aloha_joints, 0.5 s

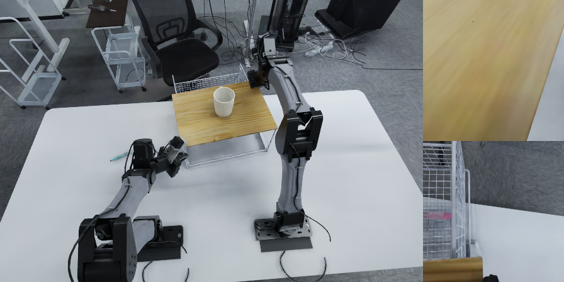R joints 4 124 125 -56 6 -7, 550 -209 195, 56 -6 -82, 11 -98 14, 0. L joints -2 63 24 -4 43 34, 268 111 106, 51 -70 -51, -81 -58 -1, 6. Camera -127 26 854, 52 -2 -85, -7 -100 -1
[-0.032, 1.106, 0.424, -0.070, 0.758, 0.587, 0.07, 0.068, 2.163, 2.173, -0.974, 0.101, -0.126, 0.00]

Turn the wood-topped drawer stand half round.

[-0.025, 1.103, 0.418, -0.091, 0.798, 0.611, 0.02, 0.035, 2.215, 2.157, -0.899, -0.016, -0.187, 0.00]
